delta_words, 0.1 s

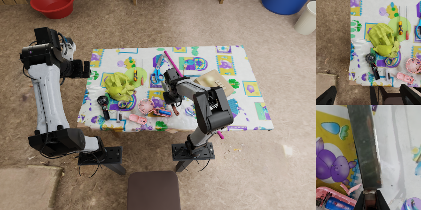R 85 841 474, -6 97 22, 96 0 27, 17. L -326 573 453, -1 88 47, 100 -1 4, 95. Camera 885, 1 88 47, 100 -1 0

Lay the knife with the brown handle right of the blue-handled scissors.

R right 4 up 48 away 50 cw 2 close 17 L right 0
